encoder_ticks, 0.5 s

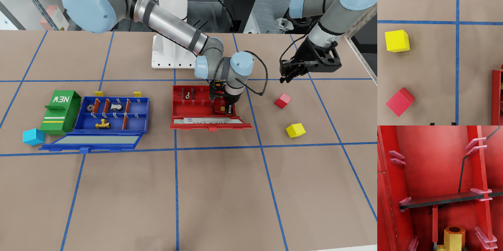R joints 20 -5 28 -65 104 176, 409 254 19, 1 10 -100, -99 15 1, 37. L joints -52 -89 -127 -88 -123 -49, 386 448 218, 0 0 -100, -1 -100 0, 24. Camera 803 7 704, -41 7 -91, 5 100 5
2279,1989,2365,1314,3231,4048,37,1461,1041,601,1045,646,1496,24

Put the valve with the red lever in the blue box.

2282,1974,2428,1265,3233,4046,0,1461,1041,601,1045,646,1496,24
